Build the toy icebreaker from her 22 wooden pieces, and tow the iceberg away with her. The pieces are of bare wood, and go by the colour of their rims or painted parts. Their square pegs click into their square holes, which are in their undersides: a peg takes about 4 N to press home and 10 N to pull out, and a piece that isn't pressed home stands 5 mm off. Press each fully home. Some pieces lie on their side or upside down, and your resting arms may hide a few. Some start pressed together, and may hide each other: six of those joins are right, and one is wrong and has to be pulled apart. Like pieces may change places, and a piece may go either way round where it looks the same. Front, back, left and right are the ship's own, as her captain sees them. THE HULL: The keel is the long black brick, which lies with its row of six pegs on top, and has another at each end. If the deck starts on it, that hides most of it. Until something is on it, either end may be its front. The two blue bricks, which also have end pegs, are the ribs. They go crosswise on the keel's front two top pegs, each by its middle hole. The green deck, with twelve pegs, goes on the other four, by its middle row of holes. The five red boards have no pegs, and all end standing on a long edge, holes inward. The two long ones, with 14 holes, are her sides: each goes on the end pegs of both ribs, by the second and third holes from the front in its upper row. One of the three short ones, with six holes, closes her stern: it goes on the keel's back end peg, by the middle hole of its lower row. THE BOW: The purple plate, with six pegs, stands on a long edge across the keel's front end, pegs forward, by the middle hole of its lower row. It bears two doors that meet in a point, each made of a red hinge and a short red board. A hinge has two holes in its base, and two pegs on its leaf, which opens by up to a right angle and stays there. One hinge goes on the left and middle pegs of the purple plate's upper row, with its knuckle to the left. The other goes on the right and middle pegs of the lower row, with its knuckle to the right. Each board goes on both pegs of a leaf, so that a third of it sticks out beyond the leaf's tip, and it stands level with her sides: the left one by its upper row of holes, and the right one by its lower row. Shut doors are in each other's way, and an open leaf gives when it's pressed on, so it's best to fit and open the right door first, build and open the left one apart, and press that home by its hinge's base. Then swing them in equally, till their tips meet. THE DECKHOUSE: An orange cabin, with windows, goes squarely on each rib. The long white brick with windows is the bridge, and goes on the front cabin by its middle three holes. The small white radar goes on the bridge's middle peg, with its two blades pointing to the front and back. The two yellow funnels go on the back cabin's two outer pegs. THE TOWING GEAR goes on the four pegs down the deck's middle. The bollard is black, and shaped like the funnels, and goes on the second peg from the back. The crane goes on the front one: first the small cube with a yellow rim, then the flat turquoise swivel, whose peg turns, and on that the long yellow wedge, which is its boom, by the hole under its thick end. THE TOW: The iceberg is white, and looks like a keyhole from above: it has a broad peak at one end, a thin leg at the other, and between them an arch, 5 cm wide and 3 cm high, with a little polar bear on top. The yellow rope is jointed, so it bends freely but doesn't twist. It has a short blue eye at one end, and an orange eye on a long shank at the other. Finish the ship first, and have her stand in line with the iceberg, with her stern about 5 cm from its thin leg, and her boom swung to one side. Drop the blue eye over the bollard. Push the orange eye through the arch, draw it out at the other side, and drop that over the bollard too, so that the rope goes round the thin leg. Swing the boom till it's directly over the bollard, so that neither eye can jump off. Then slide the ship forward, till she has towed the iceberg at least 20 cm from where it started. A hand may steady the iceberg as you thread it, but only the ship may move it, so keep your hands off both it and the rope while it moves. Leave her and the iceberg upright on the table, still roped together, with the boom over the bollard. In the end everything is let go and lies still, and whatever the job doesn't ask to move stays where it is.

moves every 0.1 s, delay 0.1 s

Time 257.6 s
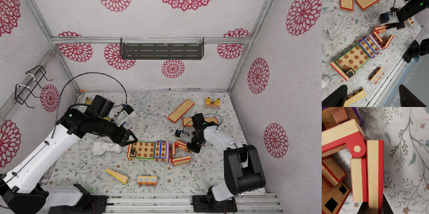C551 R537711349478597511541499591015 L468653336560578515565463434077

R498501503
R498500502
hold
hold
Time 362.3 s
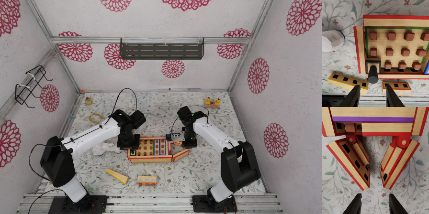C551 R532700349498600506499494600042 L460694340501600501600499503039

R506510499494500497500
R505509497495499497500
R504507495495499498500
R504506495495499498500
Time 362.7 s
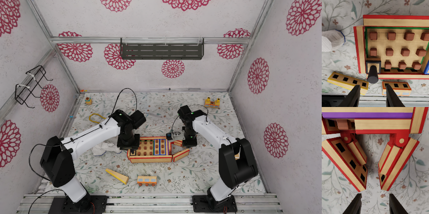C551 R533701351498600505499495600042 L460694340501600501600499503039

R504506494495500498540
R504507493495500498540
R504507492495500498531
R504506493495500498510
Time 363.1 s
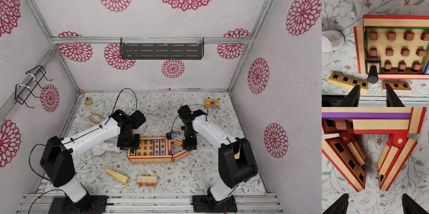C551 R533701351498600505499495600083 L460694340501600501600499503039

R504505493496500498506
R503503493497500498500
R502502495
R502501496
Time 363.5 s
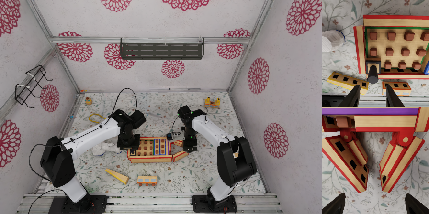C551 R533702350500600502499498600091 L460694340501600501600499503039

R502501497
R501501497
R501501498
hold
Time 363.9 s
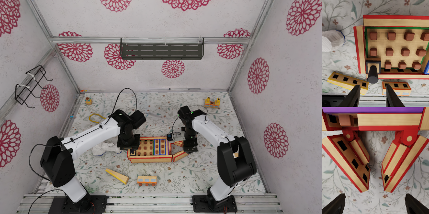C551 R534702349500600501499499600091 L460694340501600501600499503039

hold
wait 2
R500504501
R500508502
R499511503
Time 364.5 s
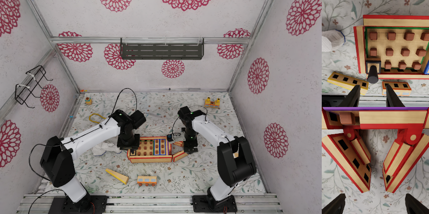C551 R534704348501600500499500600091 L460694340501600501600499503039

R498508505
R497508507
R498509508
R498512507
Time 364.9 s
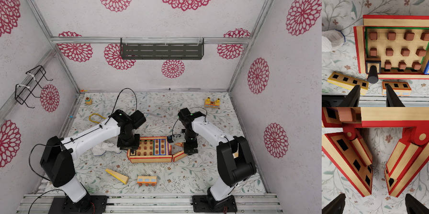C551 R534705348501600500499500600091 L460694340501600501600499503039

R498513507
R498510507
R497506507
R497503507
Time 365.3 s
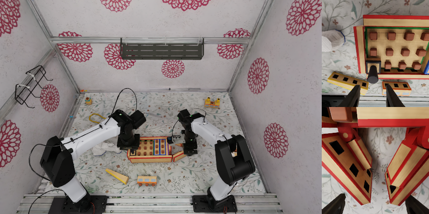C551 R534708349501600500499500600091 L460694340501600501600499503039

R498503506
R498503505
R498503505
R498502504
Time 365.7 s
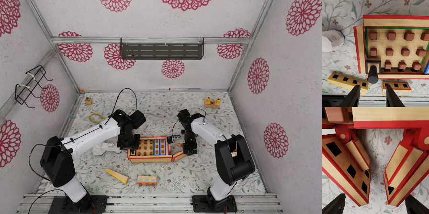C551 R534708349501600501499499600091 L460694340501600501600499503039

R499501503
hold
hold
R500500500500499500478
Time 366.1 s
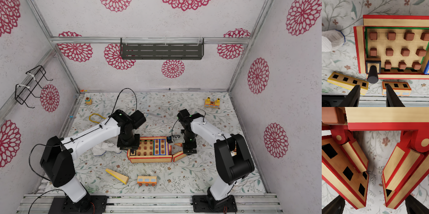C551 R534709350501600501499499600091 L460694340501600501600499503039

R500500500500499500478
R500500499500499500483
R500500499500499500495
R499500499500499500493
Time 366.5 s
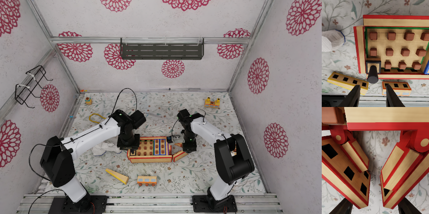C551 R534709350501600502499498600065 L460694340501600501600499503039

R499500498500499500495
R499500498500499500492
R500500498500499500495
R500500498500499500494
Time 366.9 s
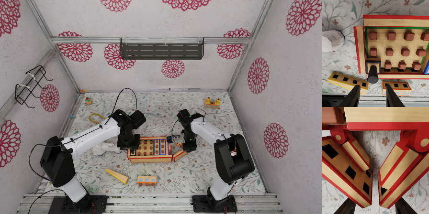C551 R534709350501600502499498600057 L460694340501600501600499503039

R500499498
R499499498
R499499498
R499499498
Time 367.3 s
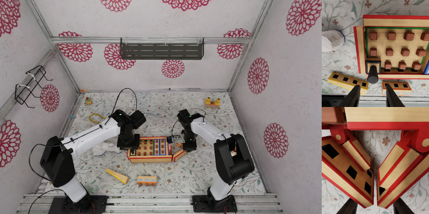C551 R534709350501600501498499600054 L460694340501600501600499503039

R499499498
R499498498
R499498498
R499498498
R499498498
R499498499
hold
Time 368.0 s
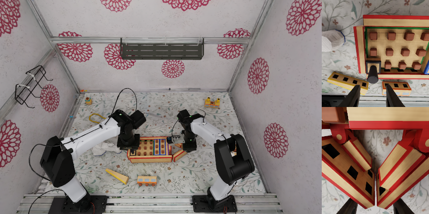C551 R534709349501600502498498600054 L460694340501600501600499503039

hold
hold
R501499499
R501499499499501501500
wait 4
R501500500499501501516 L499500499
R500500500499501501516 L499501498
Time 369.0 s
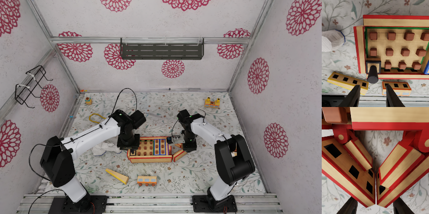C551 R534709349501600501498499600060 L460694340501600501600499503039

R500500501500501500509 L499501498
R501500502 L499501498
R501500503 L499500498
R501500503 L499500498
R501492503 L499501498
R500485503502500499500 L499501498
R499478503 L499501498
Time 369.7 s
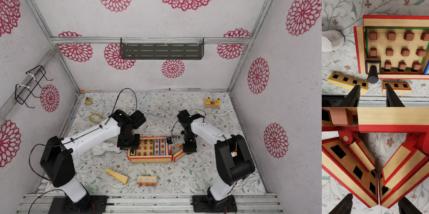C551 R534708348500600500498500600069 L460694340501600501600499503039

R499473502502498499500
R494475503500506499500
R489479504498514499500
R484483504496521499500
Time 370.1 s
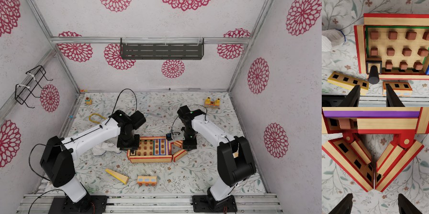C551 R532699351499600503502497600069 L460695340500600500600500503039

R481489502494525498500
R481493499492527498494
R480493498492528498494
R480492498492529499500
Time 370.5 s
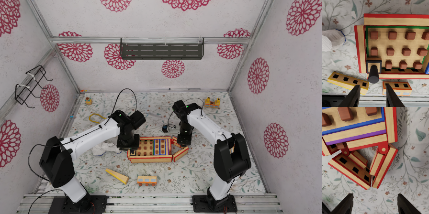C551 R527695353499600500521500598065 L460695340501600501600499503039

R479492499492529498500
R479494498492529498500
R479495497491529497500
R479498495491529497500
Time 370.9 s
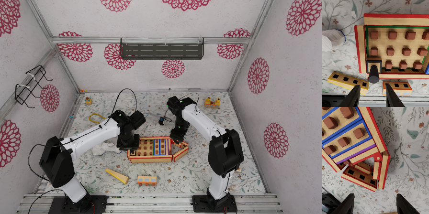C551 R520691354499600495548505587064 L460695340501600501600499503039

R479500495491529496500
R479502494492529496500
R479502495492529495500
R479505495492529495500
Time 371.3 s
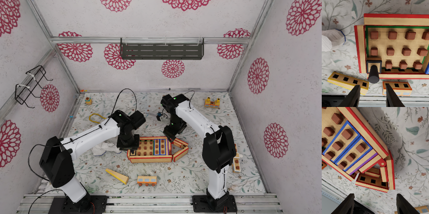C551 R514689354499599490570508571064 L460695340501600501600499503039

R478507496493529494500
R479510495493528494500
R478511495493528493500
R479511495493528493500
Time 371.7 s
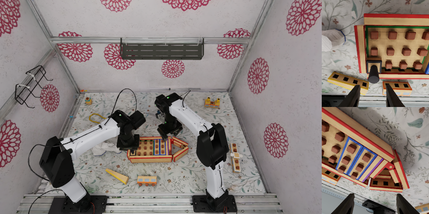C551 R508690353499599485584509553064 L460695340501600501600499503039

R478512495493528493500
R480512494493527493500
R482512494494524493500
R485511495495521493500
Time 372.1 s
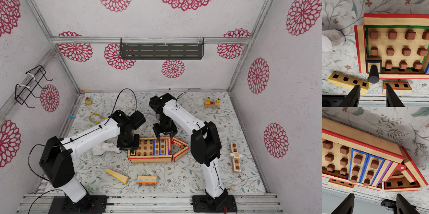C551 R501692352499598479596506528064 L460695340501600501600499503039

R490509496496515494500
R491508497497512495500
R492509497497511495500
R490510496497512494500
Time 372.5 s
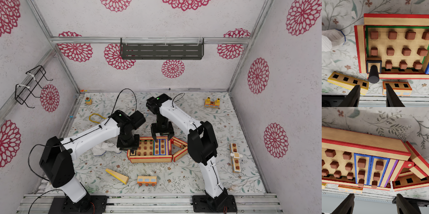C551 R499693351499597478599504516064 L460695340501600501600499503039

R489511496496512494500
R490511496496510494500
R494509497497507495500
R497508497498505496500
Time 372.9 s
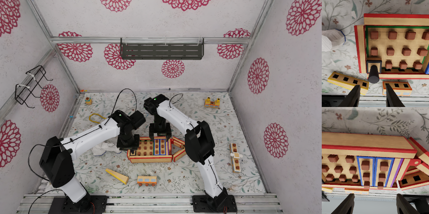C551 R496694351500597475600501505064 L460695340501600501600499503039

R498507498498503497500
R498507498498501497500
R498507498498501497500
R498507498499500497500
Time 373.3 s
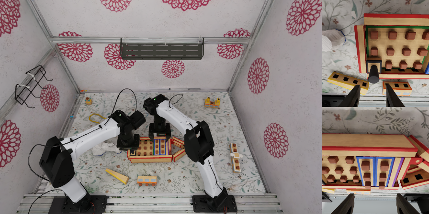C551 R496694351500597475600501503064 L460695340501600501600499503039

R499506498
R500504499
R501502500
hold
